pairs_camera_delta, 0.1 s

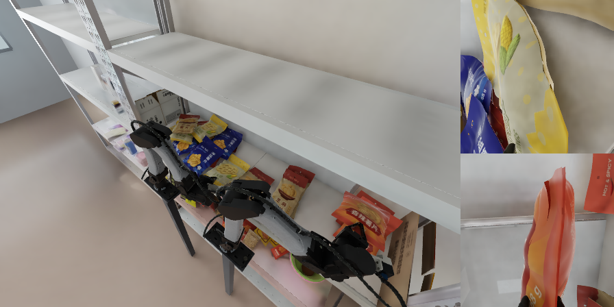R 408 235 610, 73 -41 55, -8 74 67, 16. L -81 141 993, 52 -20 83, -10 95 29, 27. Camera 846, 0 -69 -72

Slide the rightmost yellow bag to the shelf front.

R: position x=-32 y=-23 z=+19 rotation rx=+0.0 ry=-2.1 rz=-1.3 grip=-3 | L: position x=-2 y=-3 z=-5 rotation rx=+0.2 ry=-0.1 rz=-0.7 grip=+13
